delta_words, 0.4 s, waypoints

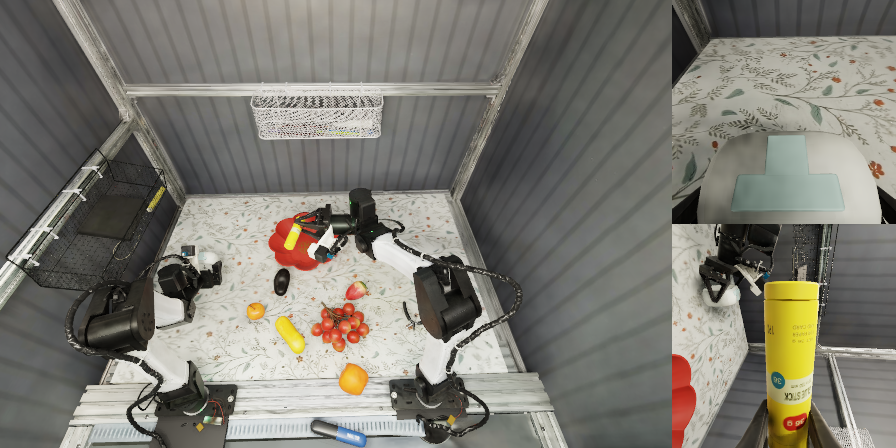R -103 625 503, -99 10 8, -10 -100 2, 25. L -444 841 507, -2 42 91, 100 0 2, 92. Camera 893, 0 78 63, 100 1 0

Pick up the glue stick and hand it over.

R left 1 up 5 tipaway 1 tipleft 1 close 25 L close 41
